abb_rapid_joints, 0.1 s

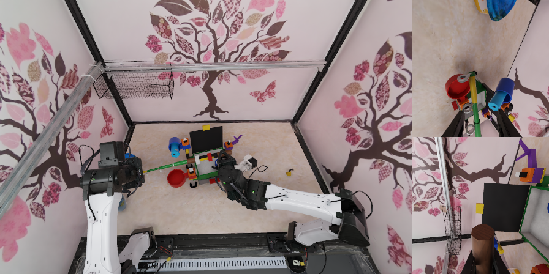R joints 67 80 58 1 57 102, 278 -17 288, 97 12 -19, -18 -12 -98, 20. L joints 7 57 79 -78 8 -94, 216 308 290, 57 -6 -82, 82 17 55, 37. Camera -125 60 888, 64 -1 -77, -3 -100 -1
T_ROB_R: MoveAbsJ [66.9,80.3,58.3,1.3,56.8,102.0], vmax, fine, tool0;
T_ROB_R: g_MoveTo 19.5;
T_ROB_L: MoveAbsJ [7.3,56.9,79.3,-78.2,8.0,-93.7], vmax, fine, tool0;
T_ROB_L: g_MoveTo 36.5;

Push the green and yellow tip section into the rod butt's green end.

T_ROB_R: MoveAbsJ [63.8,82.3,62.5,-5.6,51.7,95.9], vmax, fine, tool0;
T_ROB_R: g_MoveTo 0.0;
T_ROB_L: MoveAbsJ [5.6,55.5,78.5,-76.9,4.4,-93.2], vmax, fine, tool0;
T_ROB_L: g_MoveTo 43.2;
